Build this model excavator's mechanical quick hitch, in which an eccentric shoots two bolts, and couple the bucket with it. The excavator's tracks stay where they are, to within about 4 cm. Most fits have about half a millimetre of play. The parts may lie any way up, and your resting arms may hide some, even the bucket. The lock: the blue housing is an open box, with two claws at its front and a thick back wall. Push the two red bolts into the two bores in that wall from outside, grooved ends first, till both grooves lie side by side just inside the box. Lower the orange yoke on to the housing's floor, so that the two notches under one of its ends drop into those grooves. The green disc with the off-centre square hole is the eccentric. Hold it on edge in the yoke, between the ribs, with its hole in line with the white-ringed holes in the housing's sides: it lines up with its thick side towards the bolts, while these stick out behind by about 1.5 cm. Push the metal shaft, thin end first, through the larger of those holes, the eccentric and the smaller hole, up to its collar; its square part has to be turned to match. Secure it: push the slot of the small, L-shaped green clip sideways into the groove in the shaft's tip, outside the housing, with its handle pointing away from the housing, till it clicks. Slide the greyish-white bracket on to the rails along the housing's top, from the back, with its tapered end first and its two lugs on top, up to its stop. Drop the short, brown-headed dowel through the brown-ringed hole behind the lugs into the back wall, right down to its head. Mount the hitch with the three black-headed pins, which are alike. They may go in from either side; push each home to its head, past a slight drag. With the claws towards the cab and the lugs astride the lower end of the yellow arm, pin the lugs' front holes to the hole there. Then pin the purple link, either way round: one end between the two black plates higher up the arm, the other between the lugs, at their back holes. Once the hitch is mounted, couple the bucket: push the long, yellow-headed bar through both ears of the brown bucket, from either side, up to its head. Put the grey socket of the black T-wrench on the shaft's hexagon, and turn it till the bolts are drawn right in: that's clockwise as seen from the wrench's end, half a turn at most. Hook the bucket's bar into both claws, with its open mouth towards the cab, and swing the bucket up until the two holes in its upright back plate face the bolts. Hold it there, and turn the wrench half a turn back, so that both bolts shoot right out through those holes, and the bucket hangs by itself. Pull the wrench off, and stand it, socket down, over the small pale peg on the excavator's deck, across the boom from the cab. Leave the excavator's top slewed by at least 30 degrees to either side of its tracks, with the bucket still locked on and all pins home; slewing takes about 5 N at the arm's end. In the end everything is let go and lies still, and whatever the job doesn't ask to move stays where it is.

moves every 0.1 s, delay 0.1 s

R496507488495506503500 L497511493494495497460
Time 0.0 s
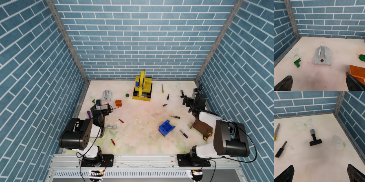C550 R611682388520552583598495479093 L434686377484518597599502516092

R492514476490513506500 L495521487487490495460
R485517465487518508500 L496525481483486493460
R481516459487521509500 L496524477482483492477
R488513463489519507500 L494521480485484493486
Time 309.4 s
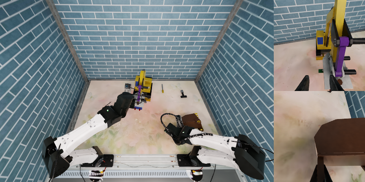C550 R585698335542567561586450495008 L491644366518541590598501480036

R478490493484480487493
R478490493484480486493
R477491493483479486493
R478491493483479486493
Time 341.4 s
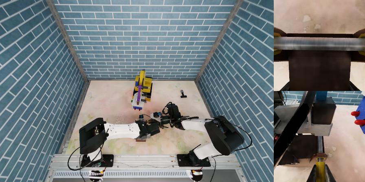C550 R523690340410543504502494600015 L510703327500591541600500501069

R492501499 L503503499
R493501499 L503503499
R493501499 L503503499
R493501499 L503503499
R493501499 L503503499
R493501499 L503503499
R493501499 L503503499
R493501499 L503503499
R493501499 L503503499
R493501499 L503503499
R493501499 L503503499
R493501499 L503503499
R494501498495499498490 L503503499
R495502498491499498490 L503503499
R495502499489499499490 L503503499
R496501500488500499490 L503503499
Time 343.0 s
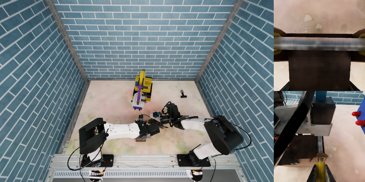C550 R522690340410543502501496600015 L509703327500591540600500502069

R496501501497500499490 L504503499
R496500501507500498490 L504503499
R496500500513500498490 L504503499
R496500500519500498490 L504503499
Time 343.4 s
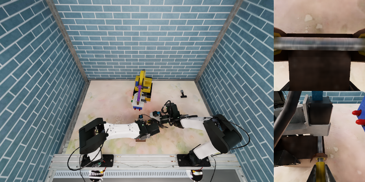C550 R522690341410543501500498600015 L509703327499591540600500502069

R495501499512500498490 L504503499
R494502498503500498490 L504503499
R493502498496500499490 L504503499
R493501498493500499490 L504503499
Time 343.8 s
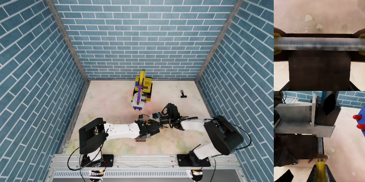C550 R522690340410543505500488599015 L509703327499591540600500502069

R493501498493500499490 L504503499
R494501498494500499490 L504503499
R494501498495500498490 L504503499
R494501498495500498490 L504503499
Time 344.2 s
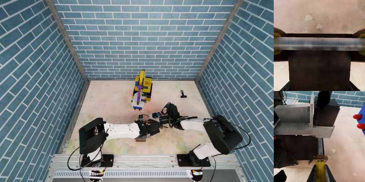C550 R521690340410543504500491600015 L509703327499591540600500502069

R495501498496500498490 L504503499
R495502498496500499490 L504503499
R497502498 L504503499
R497502498 L504503499
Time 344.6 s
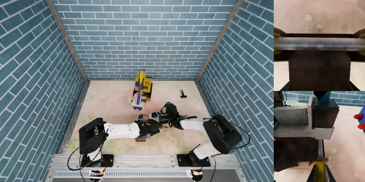C550 R520690340410543503500493600015 L509703327499591540600500502069

R498501498 L504503499
R498501498 L504503499
R498502498 L504503499
R498501498 L504503499
R498502498 L504503499
R498502498 L504503499
R498501498 L504503499
R498502498 L504503499
R498501500499500499490 L504503499
R498501501500499498490 L504503499
R498501501 L504503499
R498501501 L504503499
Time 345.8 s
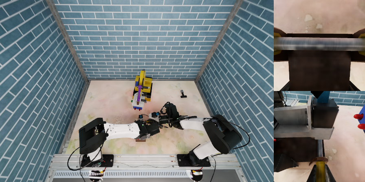C550 R520690340410544503500494600015 L509703327499592540600500502069

L504503499
L504503499
L504503499
L504503499
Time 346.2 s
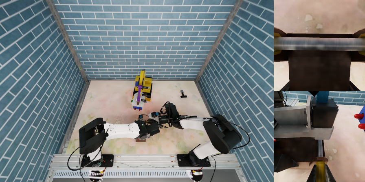C550 R520690341410544502500494600015 L509703327499592540600500503069

L504503499
L504503499
L504503499
L504503499
L504503499
L504503499
L504503499
L502502500
L500500501500501500490
L500500501500500500524
L499499501500500500524
R498500500 L501498502500500499517
R500500502 L503496503
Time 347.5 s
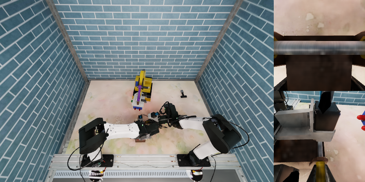C550 R519690340410544501498495600015 L508704327499592540600500503091

R500500502 L503492501501501499500
R500500502 L503489499
R501500503 L502481497
R501500503 L501474495
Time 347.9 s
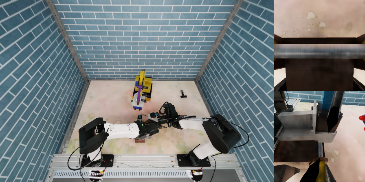C550 R519690339411545501498494600015 L507704326498592539600501503091

R501500504 L501472496
R502500504 L504469496502500497500
R502500504 L507468497503500496500
R502500504 L508469497503500496500
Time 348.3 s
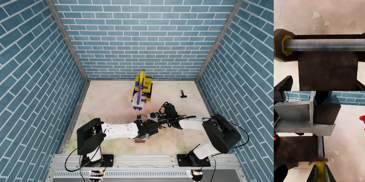C550 R518690339411545501498494600016 L505701325495592538600504502091

R502500504 L507471498503500495500
R501500503 L507471499503499495500
R501500503 L508474500503499495500
R501500503 L509474500503499494500
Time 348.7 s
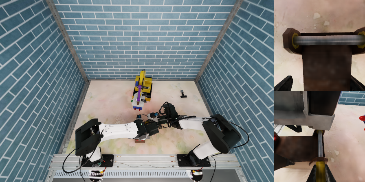C550 R518690339411545501498494600016 L505698324495593537600505502091

R501500503 L509474499504500494500
L510474499504500493500
L510476500504500494500
L510478502504499494500
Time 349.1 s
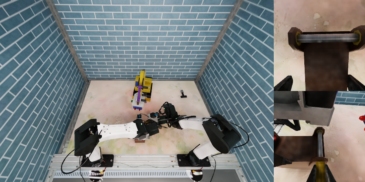C550 R518690339411545501498494600016 L505696323495593538600504502092

L510480502504499494500
L510480502504499494500
L510481502504499494500
L508483503503499495500
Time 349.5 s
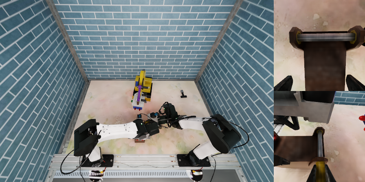C550 R518690339411545501498494600016 L506695323497592538600503502092

L504489503503499497500
L500495502
L499499501
hold
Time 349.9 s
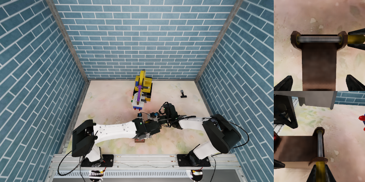C550 R518690339411545501498494600016 L507691324500592540600499503092

hold
hold
hold
R501495497499500501490 L494490494
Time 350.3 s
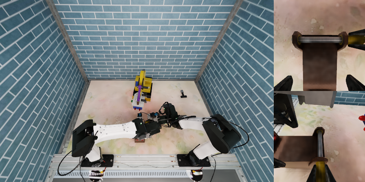C550 R518690339411545501498494600016 L507691324499591541600499503092

R501492495498500501490 L488480488499500501500
R501485492 L483475480
R501479490 L479475474
R501473489498500503490 L479488476
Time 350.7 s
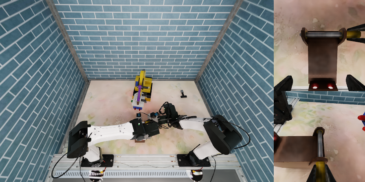C550 R519690339411546502500494600016 L505685320501591541600498502092

R499469488498498505490 L481499480499499502500
R498469486498497505490 L486506489499498503500
R498469484498496506490 L488509494499498503500
R508471485498495506490 L492507498499498503500
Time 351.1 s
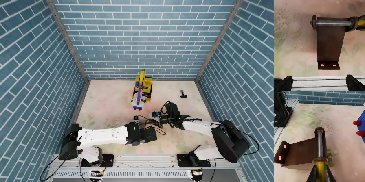C550 R520684338411546504502495600016 L501682314502591541600497501092

R518473487497495505490 L493507499
R529477491496495505490 L494506499
R536480495496495506490 L494506499
R528481492498493507490 L495505500
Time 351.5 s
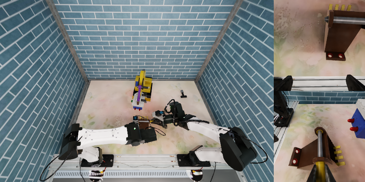C550 R528681338412547506505498600015 L501682314501591541600497503092

R525481495498493508490 L497504500
R525480500498493508490 L499502500
R523480503498494508490
R519481512498496508490
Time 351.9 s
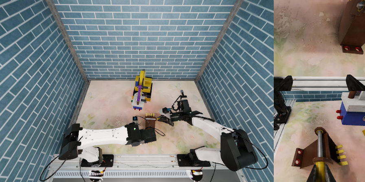C550 R539680343413549508509500600015 L500683314500592540600499503092

R513482514497496509490
R512481521497498510490
R507480515498497510490
R502479518498497510490
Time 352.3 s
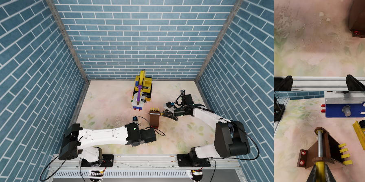C550 R547680352415551510513502599015 L500683314500592540600499503092

R499479522498498511490
R499480532497499511490
R499480524498499511490
R495480525498499511490
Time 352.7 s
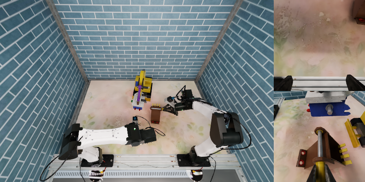C550 R550680363415552511515504599016 L500683314500592540600499503092

R492479526498499511490
R491480533497499510490
R491481523497499510490
R490481518497499510490
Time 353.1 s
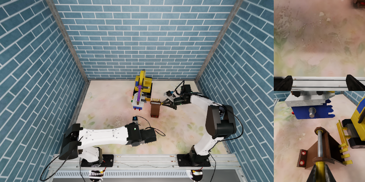C550 R550679374415552513517503599016 L500683314500592540600499503092

R490482514496499510490
R489483517496499510490
R490484515496498509490
R490484510496498509490
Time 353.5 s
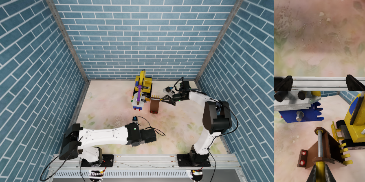C550 R549679382415551514519505598016 L500683314500592540600499503092

R491484506497498509490
R491484503497498509490
R490485502497497508490
R490484504498497508490
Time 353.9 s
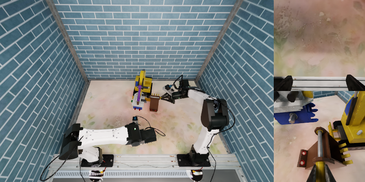C550 R549678386415551514520506598016 L500683314500592540600499503092

R490484504498497508490
R490485502498497508490
R490486499498497508490
R490486496498497508490
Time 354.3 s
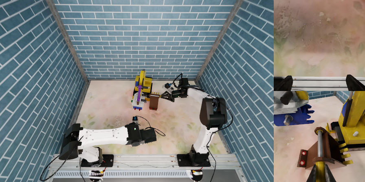C550 R549678389415551515520505598016 L500683314500592540600499503092

R490486494498497508490
R490486494498497508490
R490486494498497508490
R490486494498497508490
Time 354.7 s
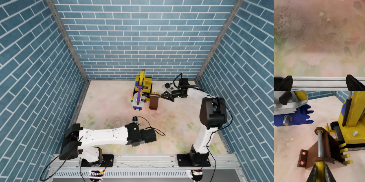C550 R549678389415551515521506598016 L500683314500592540600499503092

R491486495499496508490
R492486495500497508490
R494488496500497507490
R496491497500498505490
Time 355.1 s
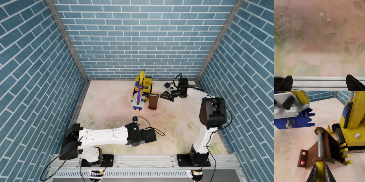C550 R547676388413548513519508598016 L500683314500592540600499503092

R497494498500498503490
R499496499
R500498500
hold
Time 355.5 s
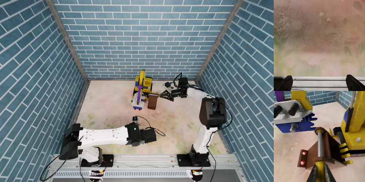C550 R546674388411545512517509598016 L500683314500592540600499503092

hold
hold
hold
hold
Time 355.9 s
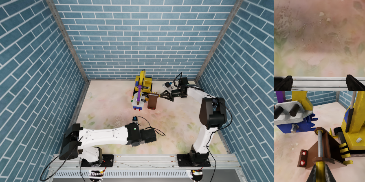C550 R546674388411544511517510598016 L500683314500592540600499503092

hold
hold
hold
R496501504 L502492509501508496460
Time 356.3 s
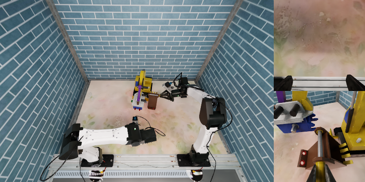C550 R546674388411544511517509598016 L500683314500592540600499503092

R491500508499501499490 L505483519502516492460
R484500510 L504474529503521487460
R480500512 L504466533504523483460
R485502510499503499490 L506472525504520485460
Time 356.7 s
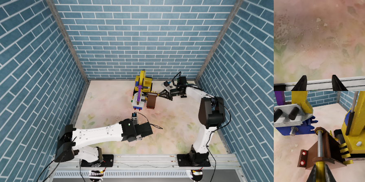C550 R543673389411544510515509598016 L498680320508591541600494494034

R485503511499504498490 L506474524504522485476
R485504511499504498490 L506475526504523484495
R487505510499504498490 L504477525505520485500
R485505510500504498490 L504473526507521483500
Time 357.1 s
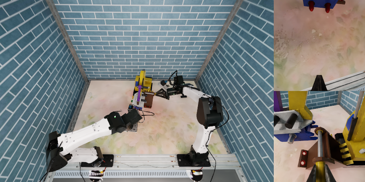C550 R537673390410543509515510598016 L495673329524589539596482481000

R484504511500504498490 L504473528508522481500
R486503511501504497490 L504475528508520482500
R485504510501504497490 L503475530509521481500
R485504511501504497490 L504474531511523481500
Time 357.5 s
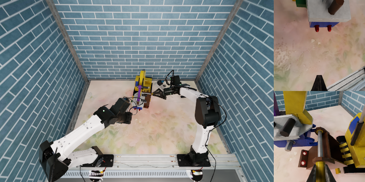C550 R532673391410543508514511598016 L490669338539584538591471471000

R486503512501504498490 L501474533511521481500
R486502513501504498490 L500478536512521481500
R487502512501505498490 L502479538513521481500
R488502512502505498490 L502477538514520481500
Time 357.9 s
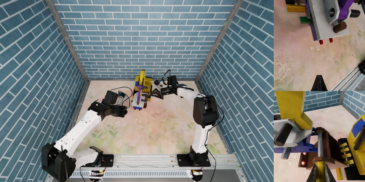C550 R527674391410544508514512598016 L485668349554577534583459461000

R489502511502504498490 L502476541516520481500
R490503512502504498490 L502475544517519481500
R492503512502504498490 L501477544517518482500
R494502511502504498490 L503481544517518482500
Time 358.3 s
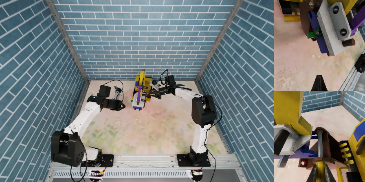C550 R523674392410544507514512598016 L481669361567568529572449453000

R495501510503504498490 L504484544517518481500
R496501509503504498490 L504485542516516482500
R497501509503504498490 L505488543515515482500
R499501509502504498490 L507489543515515482500
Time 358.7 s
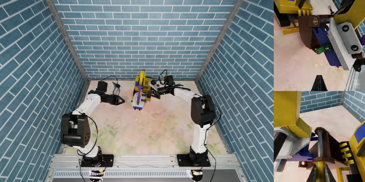C550 R522674392410544508514512598016 L480673373578558523559442444000

R500502509502504498490 L508491543515514483500
R500502509502504498490 L512494541514514483500
R500502509502504498490 L515496540513514483500
R500501508502503499490 L517496540512514483500
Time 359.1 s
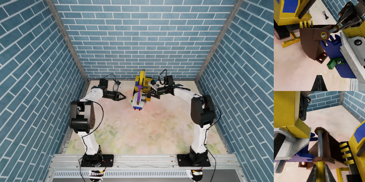C550 R521674393411544509515511598016 L482677386587547517546437437000

R500500506502502499490 L519498539512514483500
R500500504 L521498535511513483500
R500499502 L521497529510512484500
L519493519508510486500
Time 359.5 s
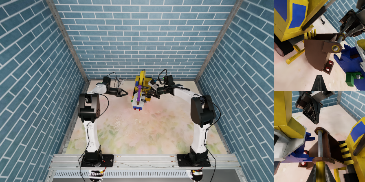C550 R521675394412545511518510598016 L485683399593536511533436431000

L518491515508510488500
L516490512508509489500
L515491513507508489500
L514494509506507490500
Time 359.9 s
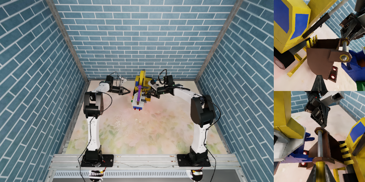C550 R521675394412545512518509598016 L489684405595530506525436427000

L513494507505507490500
L512492506505506491500
L509489504505505492500
L509490503505505493500
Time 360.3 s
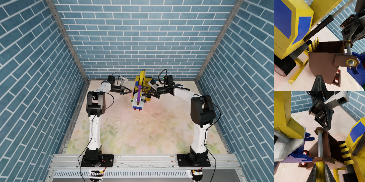C550 R521675394412545512518509598015 L492686408596527503520435426000

L509490505506505493500
L510492506506505492500
L509494504505505493500
L507493502505504493500
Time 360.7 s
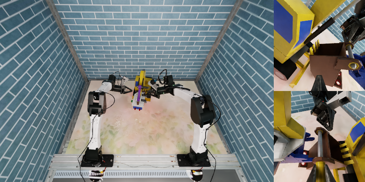C550 R521675394412545512518509598015 L493686410597526502518436425000

L506490501505504494500
L506489500505503494500
L505489500505503494500
L505489500505503494500
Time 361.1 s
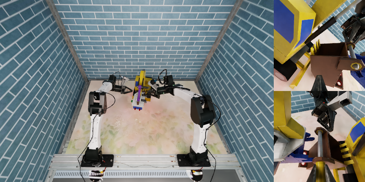C550 R521675395412545512518509598015 L493687410597525501517436425000

L505491499504503494500
L504493500503502496500
L502496500503501497500
hold
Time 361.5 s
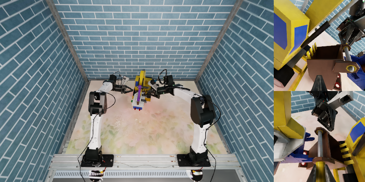C550 R521675395412545512518509598015 L495685410598520500513438423000

hold
hold
hold
hold
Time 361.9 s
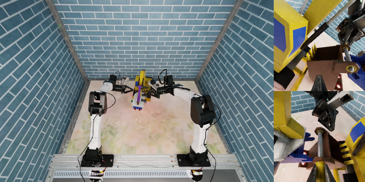C550 R521675394412545512518509598015 L495685410598519500511439421000

hold
L499498500
L499497501
L499497501
